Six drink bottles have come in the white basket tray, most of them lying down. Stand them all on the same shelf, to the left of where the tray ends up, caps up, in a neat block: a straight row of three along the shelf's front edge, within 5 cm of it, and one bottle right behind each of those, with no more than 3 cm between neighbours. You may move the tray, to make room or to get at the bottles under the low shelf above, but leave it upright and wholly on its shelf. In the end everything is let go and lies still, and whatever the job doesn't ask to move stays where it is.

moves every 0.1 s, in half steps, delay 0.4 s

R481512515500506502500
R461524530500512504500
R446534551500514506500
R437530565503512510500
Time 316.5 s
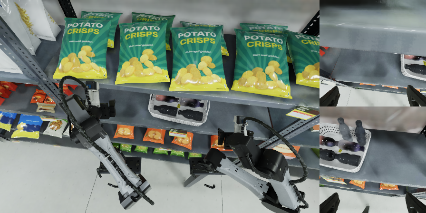C560 R577674323501555583600498500093 L441651347503555584600498498093

R437518569505506514500
R452518577509512518469
R462520582511512521470
R454518586513500517483
R449518595513488515476
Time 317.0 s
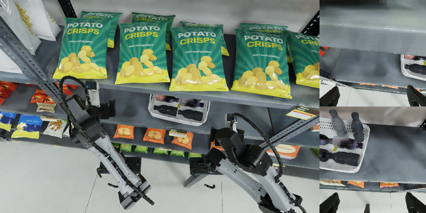C560 R571682329510559580600495491093 L441651347503555584600498498093

R461518596515492517477
R479518591517498517488
R485516593519496517500
R489510593519496517500
R493506590519496515500
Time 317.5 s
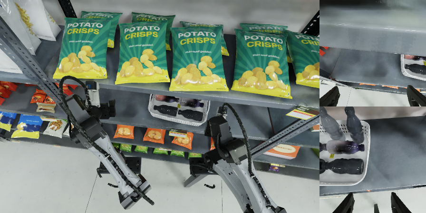C560 R567692341515563576598502479047 L441651347503555584600498498093

R492492575521494513500
R493482566523492511500
R497474560522494509500
R501478554518494507500
R500484546514494505500
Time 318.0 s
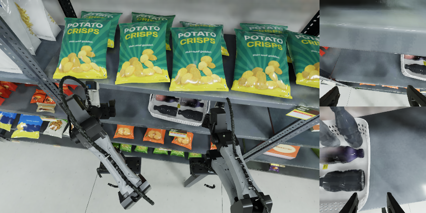C560 R568702354514566574596510474042 L441651347503555584600498498093

R500480540514494505500
R500478538514496503500
R500478536514496503500
R500476536514496503500
R502474536514498503500
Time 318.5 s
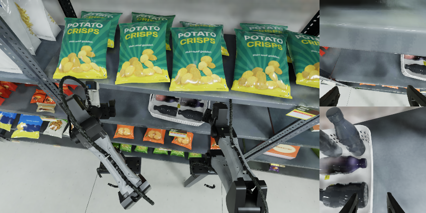C560 R569703362510564576595516474042 L441651347503555584600498498093

R502472530514498501500
R499468526514496501500
R499464524516496499500
R499464522514498499500
R499466520514498499500
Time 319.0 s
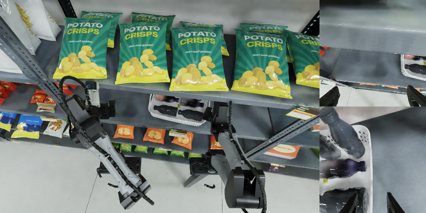C560 R570706365509565575595518474042 L441651347503555584600498498093

R499466520514498499500
R499470518512498499500
R499480512508498500500
R500488506
hold
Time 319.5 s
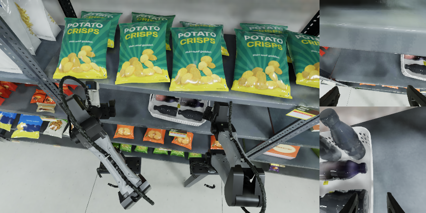C560 R570705366508564576595519474042 L441651347503555584600498498093

hold
hold
hold
R503518516500498500495
R506532530500496500495
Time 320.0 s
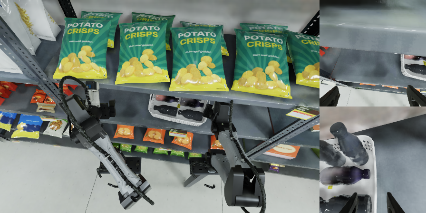C560 R570701368507561579595520476042 L441651347503555584600498498093

R503532528
R499540526
R497534522
R499536524
R499542516
R500532508
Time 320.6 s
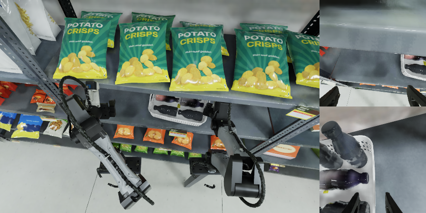C560 R571705372507561579595520477037 L441651347503555584600497498093

R500526504
R500526502
R500534500
R500538500
R500536500
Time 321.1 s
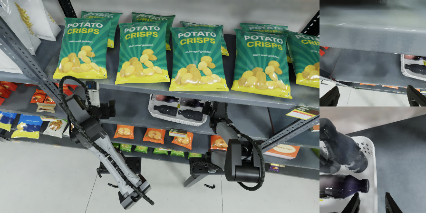C560 R571708377506560580595520478037 L441651347503555584600497498093

R498534498
R498526494
R499522490
R499522486496498500487
R497524486494498500487
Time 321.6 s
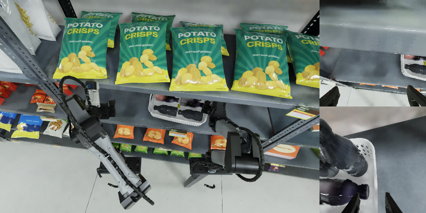C560 R571711380506559580596520478037 L441651347503555584600497498093

R497526484494498500493
R497522486494500500500
R498516492
R500506496
R500502500498500500475
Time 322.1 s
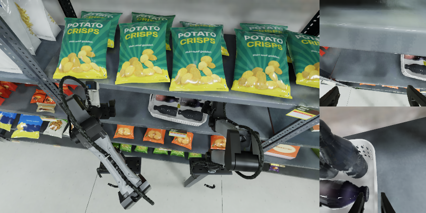C560 R571711380506558581596520479025 L441651347503555584600497498093

R500502498500500500475
R500502500500500500491
hold
hold
hold
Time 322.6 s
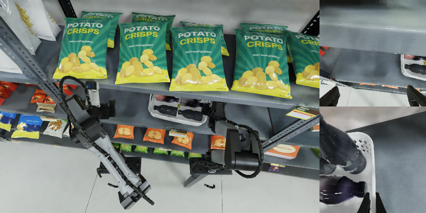C560 R571714379506560580596520478006 L441651347503555584600497498093

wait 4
R504492496
R510486494
R523482485500498500498
R537478478500496500498
R554478467
R564478463502494502498
R572478462504492502498
R574478462506492500498
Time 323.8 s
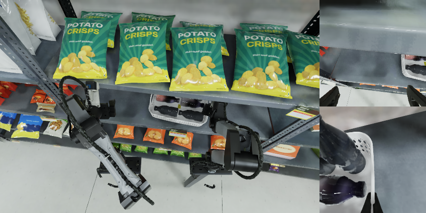C560 R573714378505561579596519479003 L441651347503555584600497498093

R555478473506492500498
R553478471506490500498
R555476471506486502498
R549476476504488502498
R555476475504488502498
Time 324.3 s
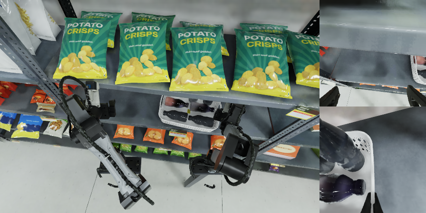C560 R588714369504562578596520479003 L441651347503555584600497498093

R557476473504486502498
R551476475506488502498
R551478475506490502498
R545478478506490502498
R543480478506488502498
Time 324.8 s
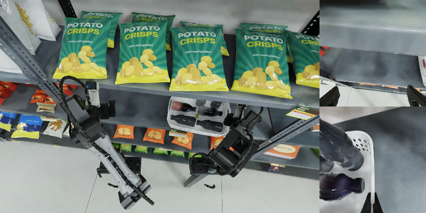C560 R599714362502562578596520482003 L441651347503555584600497498093

R535480482506490502498
R527484485504492502498
R519486487504494504498
R517488487504496504498
R515488487504496504498
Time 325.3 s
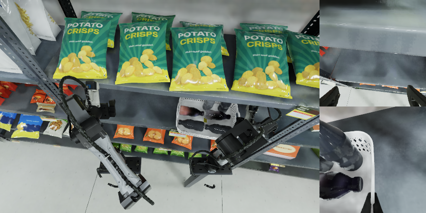C560 R611714356499561579597520485003 L441651347503555584600497498093

R515490489
R515492489
R515494489
R513494487
R511494489
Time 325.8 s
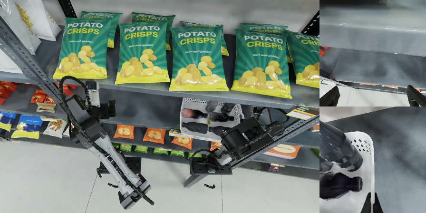C560 R615714354498560580597520487003 L441651347503555584600497498093

R508494492
R504494494
R504494494
R504494494
R502494496
